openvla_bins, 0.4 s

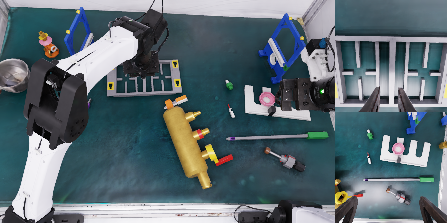R 310 -33 591, -5 4 100, 100 1 5, 93. L -83 -128 807, -6 18 98, 100 -6 7, 23. Camera 724, 5 -44 -90

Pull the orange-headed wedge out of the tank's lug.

128 128 128 128 128 128 255 128 128 128 128 128 128 66
